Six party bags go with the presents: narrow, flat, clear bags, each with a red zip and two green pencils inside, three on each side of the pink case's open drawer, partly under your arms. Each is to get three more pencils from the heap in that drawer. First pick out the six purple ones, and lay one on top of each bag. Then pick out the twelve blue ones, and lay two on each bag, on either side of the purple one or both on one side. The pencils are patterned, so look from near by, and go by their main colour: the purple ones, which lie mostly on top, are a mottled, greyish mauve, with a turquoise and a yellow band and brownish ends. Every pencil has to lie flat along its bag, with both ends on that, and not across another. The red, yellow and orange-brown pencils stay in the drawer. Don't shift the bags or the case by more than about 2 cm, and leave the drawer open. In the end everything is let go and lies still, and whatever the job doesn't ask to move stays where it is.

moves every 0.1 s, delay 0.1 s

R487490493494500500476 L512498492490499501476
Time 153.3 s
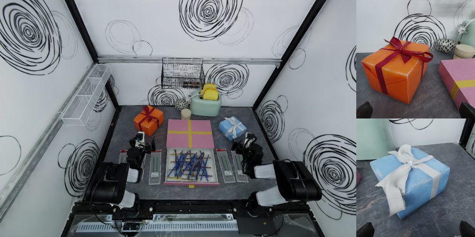C550 R601701374506532595600505492095 L452688372514510599599499486095

R474479486488499500476 L525496483481499501476
R458468477477498500464 L535492477469498502464
R453470470466500500475 L532502475457495503476
R456494461452502498464 L524526472444492506464
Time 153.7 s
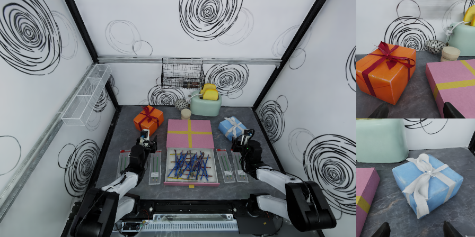C550 R589688372500536593600505498054 L462678368518517597598497483054

R461515451441503496475 L522541464436491509475
R464523445437504494474 L522539458434491510474
R466521443438503493486 L520534455435491510486
R467522441441503493493 L518533452437491510493
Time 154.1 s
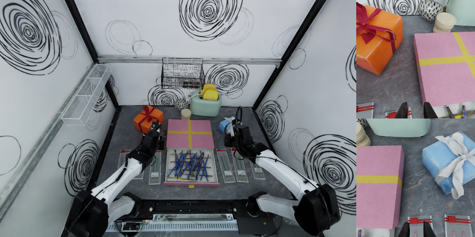C550 R570682367495571570600506501014 L475680365515561578599494486014

R469524438443503493500 L515532448440491510500
R467524439449502495500 L517531444443492509500
R464521442454502496500 L522526443445493508500
R473521449465502497500 L520521448455494506500
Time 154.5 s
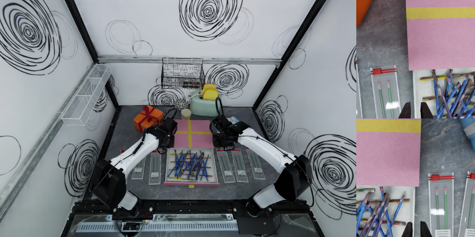C550 R556688355498596527600501501011 L485687357506593535600496494011

R479520459474502497500 L517517453465494505500
R492513470484503498500 L505509463477495504500
R497505482490503499500 L500502475486496503500
R501499489495502499500 L497497485492497502500
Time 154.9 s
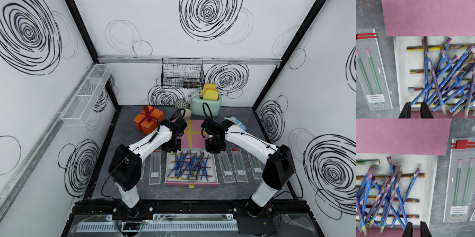C550 R548694346500600504600500501011 L492693348501600505600499498011

R502498492496501498500 L497497490495498502500
R502498493496501498500 L497497493496498502500
R502498493496501498500 L498497493496499502500
R502499494497500499500 L498498495497499501500
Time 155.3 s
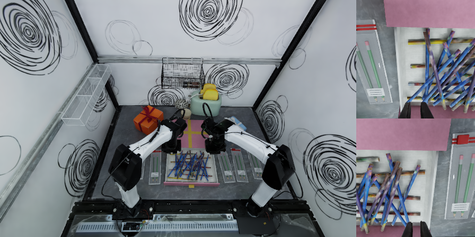C550 R548694345500600502600500499011 L491693346501600502600499499011

R501500496 L498500496
R501500497 L499501497
hold
hold
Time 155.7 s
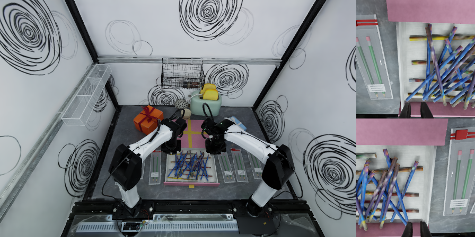C550 R549693344501600500600499499011 L491692345500600500600500500011

hold
hold
hold
L511506488499495500510
L521512475497490500510
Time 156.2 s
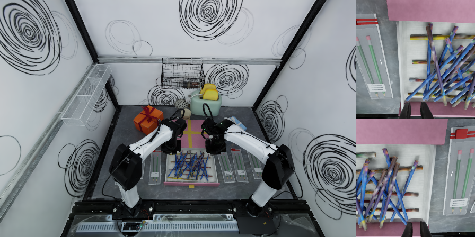C550 R549693343501600500600499499011 L491692344500600500600500501013

L531526466494480499506
L534536465492470499500
L524539479494473499500
L515539491497480498500
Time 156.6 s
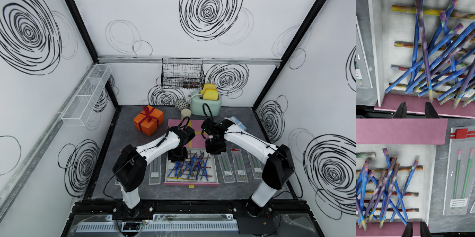C550 R549693343501600500600499499011 L500700334499600493599502515020

L508531500500488498500
L506524504501493498500
L507517507501496498500
L506515505
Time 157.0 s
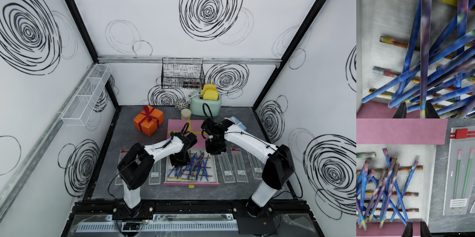C550 R549693343501600500600499499011 L503709332501600491596502527020

L503511503
L501507501
L499504500
L498504499
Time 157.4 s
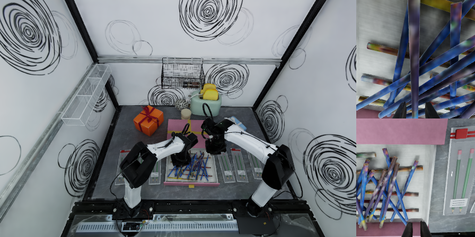C550 R549693343501600500600499499011 L504711333502600491596501528020

L498504499
L498504499
L498503499
L498503499
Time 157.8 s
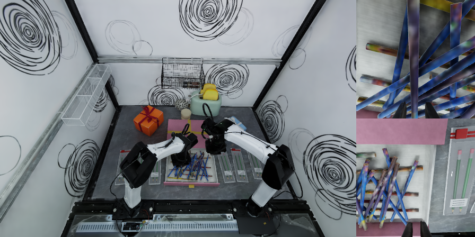C550 R549693343501600500600499499011 L504711333502600491596501528020

L499502499
L499501500
hold
hold
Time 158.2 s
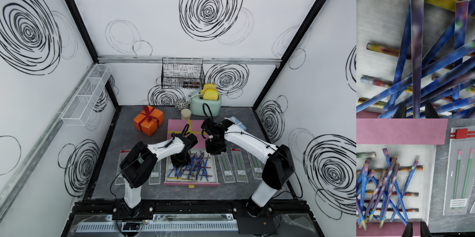C550 R549693343501600500600499499011 L504712333502600491596501528020

hold
L500500500500500500480
L500500500501500500480
L500500500501500500494
L499500500500500500495
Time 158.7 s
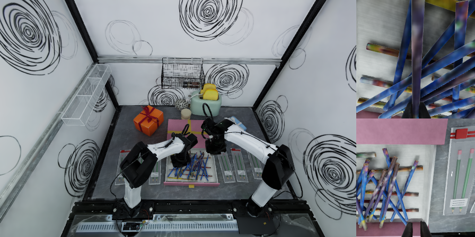C550 R549693343501600500600499499011 L504712333502600491596501528006

L499500500500500500495
L499500500500500500495
L500496500
R500500499500501500500 L500492500
R500500498 L500485500
R500500498 L500478500
R500500497500502500500 L497461503502503500495
R500500496 L494447507503506499495
R500500496 L480444517506518499495
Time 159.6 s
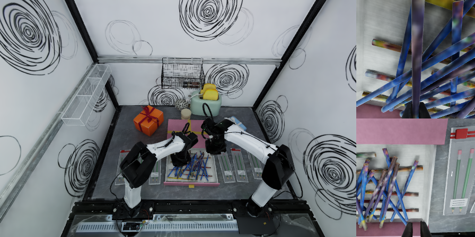C550 R549693343501600500600499499011 L504708333501600490596502528006

R500499496 L466448525509529500495
R500498496500503500500 L460464525508529502495
R500498496500503500500 L463477522506526503495
R500498496 L478485513504519502495
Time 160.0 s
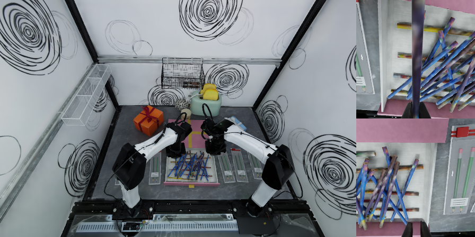C550 R548694343501600499600499499011 L496696341501600496599499511006

R500498497 L491487507504513501495
R500498498 L498487503504509500495
R500498498 L500487502504506500495
R500498498 L500487502504504499495
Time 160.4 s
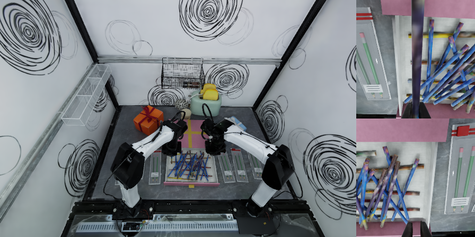C550 R548694343501600499600499498011 L491696343499600496600501501006

R500498498 L501487502503503499495
R500498498 L501488502503502499495
R501498499 L502491502503501499495
R501498499 L501496500
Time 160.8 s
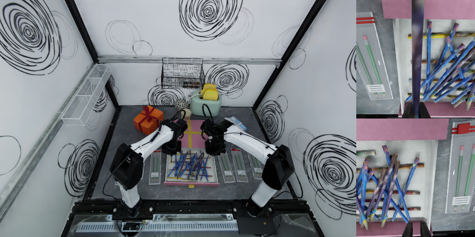C550 R548694342501600499600499497011 L491693344499600499600501498006

hold
hold
hold
hold
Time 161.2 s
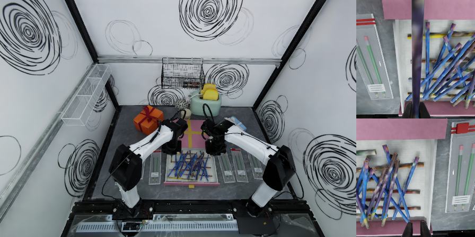C550 R548693342501600499600499496011 L491693344500600500600500498006

R493503491500502500509 L488504492
R486506481500504500509 L476507485
R473513469501512500506 L459514473499498500495
R465517465501519500500 L449519470500497500495
R465524470502526501500 L449531471500496499495
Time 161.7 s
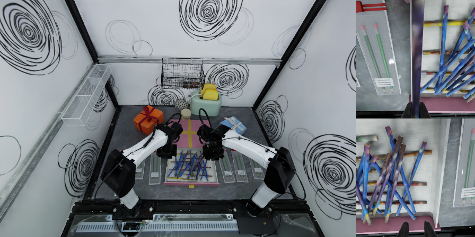C550 R543696334502600498600498493020 L483695337499600499600501499006

R468529477502531501500 L455539475501497499495
R479532488502526501500 L470544485
R485534497501519500500 L482544494502499498495
R491533503500512500500 L494537503504500498495
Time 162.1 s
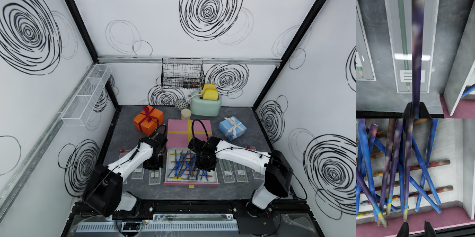C550 R534703325501600500596499472020 L467706326498600496600503504006

R493530506500507499500 L500532507504500497495
R493524505500503499500 L503525509504501498495
R494521505 L502522508
R495518504 L501519505
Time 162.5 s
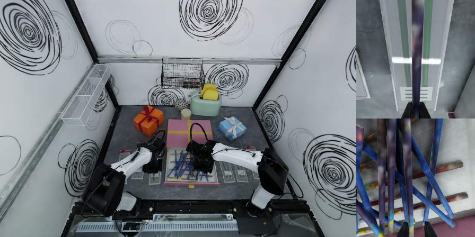C550 R532710326500600500594500465020 L466714327499600499600501503006

R497517503 L500517502
R498514502 L499513501
R500512501 L499511500
R501510500 L498509499
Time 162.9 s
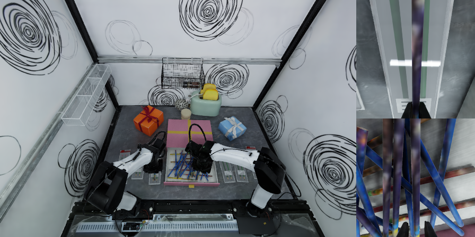C550 R531712327499600501594501465020 L467717328500600501600500503006

R502510499 L498509498
R502510499499500497500 L497509497
R502510499499500497500 L497509496
R502509500 L497507497
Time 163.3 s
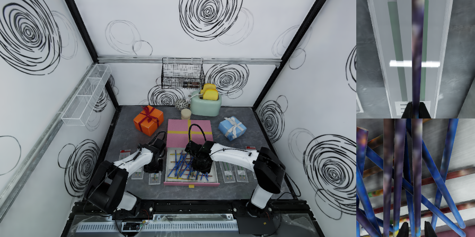C550 R531713327499600501594501465020 L467718328500600501600500503006

R501505500 L499504499
hold
hold
hold
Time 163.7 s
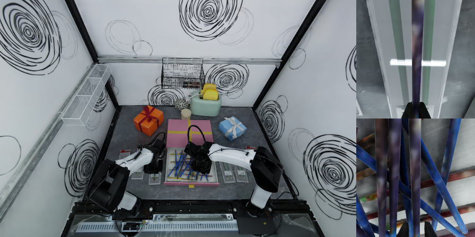C550 R531715327501600499594499465020 L466719328500600500600500503006

hold
hold
R501500501500500500480 L500500499499499500514
R501500501500500500480 L500500499499499500505
R501500500500500500494
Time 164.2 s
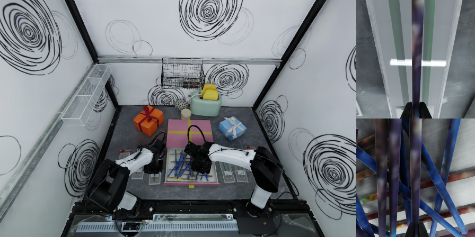C550 R531715327501600500594499465006 L466719328499600500600501503011

R501500500500500500495
R500500500500500500495
R500500500500500500495
hold
R500493501 L500491500
R500487501 L500483500
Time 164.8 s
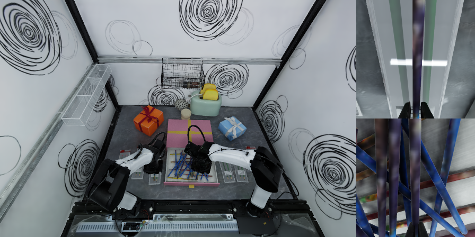C550 R531715327501600500594499465006 L466719327499600499600501503011

R502472502 L504462503
R502458503 L508444507
R511444514501490501495 L524435516502502498500
R524437523501480502495 L536436520500504499500
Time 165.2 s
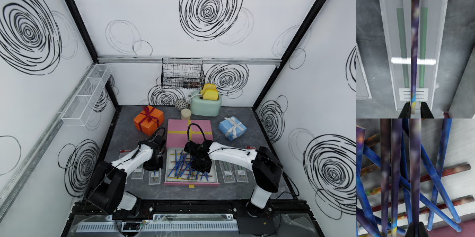C550 R531710327502600499594497465006 L468708330500600500600500504011

R539447532500475501495 L549454523498505501500
R546461533500471500495 L554472525496504502500
R540477525499475499495 L545489519495502502500
R530484519499479500495 L535495516497500502500
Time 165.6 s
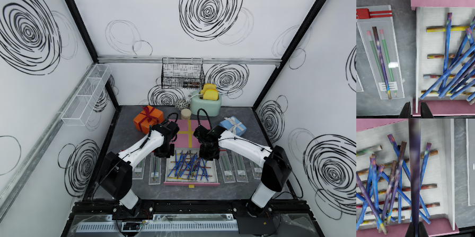C550 R542697338501600500598499481006 L485694341501600502600499497011

R515485511501485501495 L519496506
R505486506502489502495 L509495501
R499487502502493502495 L503496498
R498487502502495503495 L502496499
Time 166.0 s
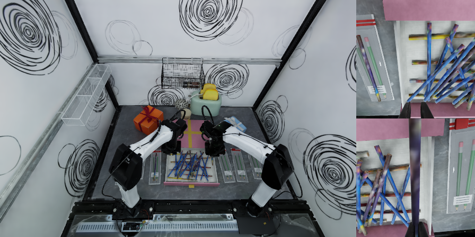C550 R549696341503600498600497493006 L491694344499600499600501497011

R498487502502497503495 L503496500
R497487503502497503495 L503496501
R497489502502498503495 L503496501
R498492500502499502495 L503498501
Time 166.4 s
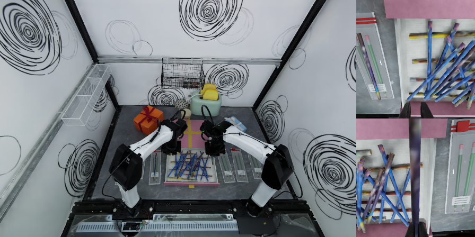C550 R548695342503600499600497496006 L491693344499600499600501498011

R499495499 L501499500
R499498499
hold
hold
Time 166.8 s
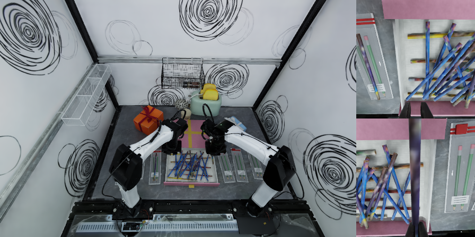C550 R548693342501600500600499497006 L491693344500600500600500498011

hold
R512504495 L511502493500500500510
R525507489 L522505486499500500510
R544515480499498500495 L539509477498499500505
R556521476500496500495 L549514473497498500500
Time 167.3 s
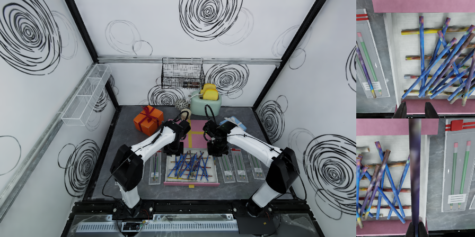C550 R553694340501600500600499496006 L496693341499600499600501496020

R555532477500493501495 L554519473496496499500
R549540480501491501495 L555522475496494498500
R533544488501491501495 L544525482496493498500
R520545496502492502495 L534528488497493498500
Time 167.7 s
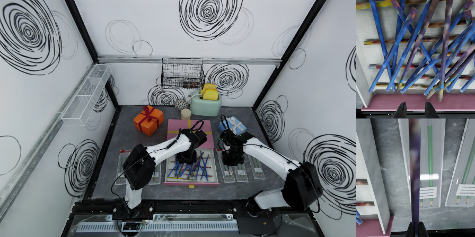C550 R572703330503600497600497498006 L512699331497600496600503494020

R507538504503493502495 L520527495498494498500
R502533506503495502495 L512526500499495497500
R498526507503497502495 L507523502500497498500
R499525504 L504522501
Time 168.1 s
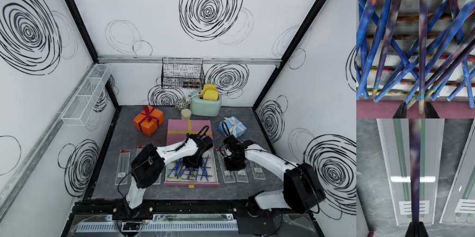C550 R576713329502600499600498504006 L518706329499600495600501499020

R500522502 L505519501
R500519500 L504517501
R501515499 L502514500
R501512497 L500511499
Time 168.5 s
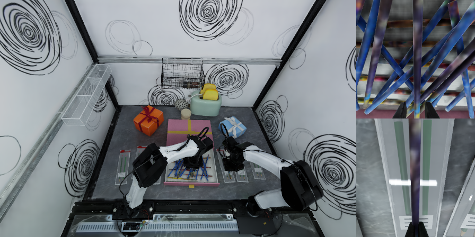C550 R575716330501600501600499505006 L520709330499600495600500500020

R502511496 L499509498
R502511495497500499495 L498508498
R502511494497500499495 L497508498
R503511494497500499495 L498508498
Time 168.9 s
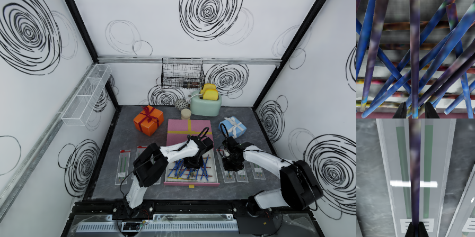C550 R575717331500600502600499505006 L520710330500600495600500500020

R502508495 L499505498
R501504498 L500502499
hold
hold
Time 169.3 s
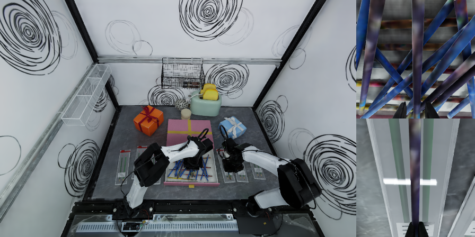C550 R576719329501600500600499505006 L520712330499600494600501500020

hold
hold
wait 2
R500500499499500500514 L500499500500500500480
R500500499499500500505 L500499500500500500480
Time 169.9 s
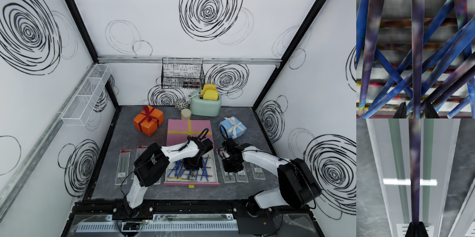C550 R576719329501600500600499505006 L520712330499600494600501500013

L500499500500500500494
L500499500500500500495
L500499500500500500495
hold
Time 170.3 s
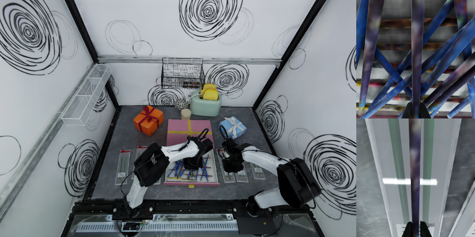C550 R576720329501600499600499505011 L520712330499600494600501500006

hold
R500491501 L500492500
R500483501 L500485500
R496463503 L494467503
R492444506 L490452506
R475434512502503501500 L469447516503501498495
R461435513500506500500 L449447524505503498495
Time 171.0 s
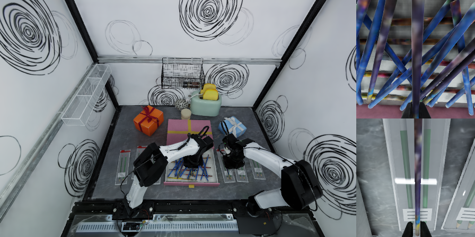C550 R574709333500600501600500505011 L519706331498600493600502501006

R447453513497507499500 L434460529505504500495
R443472514495509497500 L429475529505505502495
R454489510494510496500 L442490522503506503495
R464494508496509497500 L455495516502507502495
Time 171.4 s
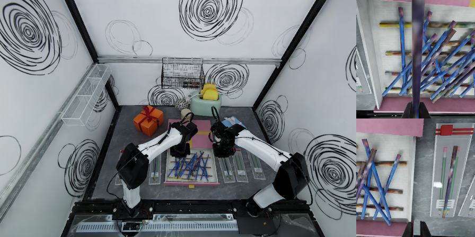C550 R555694341499600502600501504011 L500694341501600497600499504006

R482496503498508498500 L476495509503507501495
R493496499499506499500 L489494504503507500495
R498496497500504499500 L496493502503505500495
R499496498500503499500 L497493502503504500495
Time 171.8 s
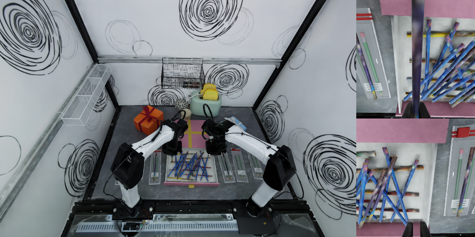C550 R549694343500600500600500499011 L492694344499600497600501500006

R498496498 L498493502503502500495
R498496499 L498493502503502500495
R498497500 L498493502503501500495
R499498500 L498495501
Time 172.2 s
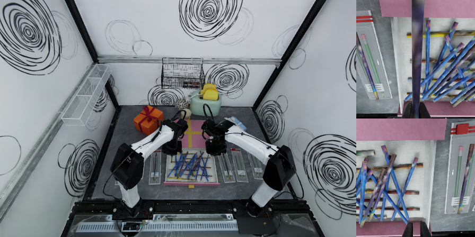C550 R548694342500600499600500497011 L492694344499600498600501498006

L499497501
hold
hold
hold
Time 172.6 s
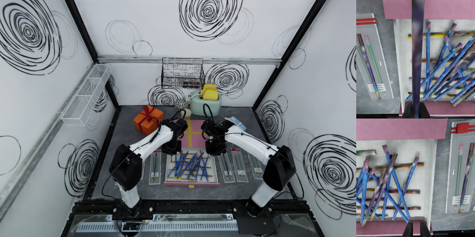C550 R548693342500600499600500496011 L491693344499600500600501498006

hold
R495501497500501500505 L485502497
R490502493500502500505 L469504494
R482504488500504500500 L447508490
R478507485500507500500 L434509490
R474510482500512500500 L430513490
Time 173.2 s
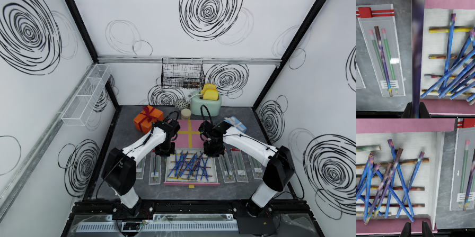C550 R545693339501600499600499495015 L479694341498600498600502500006

R471514481501516500500 L430517491502503498495
R470518481501521500500 L434524492502504499495
R471521481500524500500 L436529494503504499495
R475526483500527499500 L449535497503506499495
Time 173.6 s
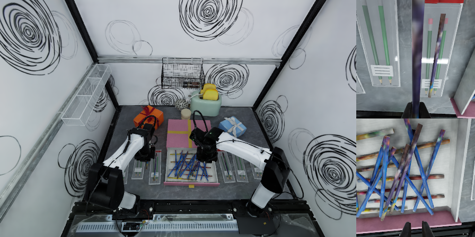C550 R534696332500600500599500484015 L454699336499600497600501505006

R478528484500528499500 L459539500504506499495
R484528488500526499500 L478537506504507499495
R488527492501522499500 L489534509505506499495
R493525496501516500500 L497527512505505499495
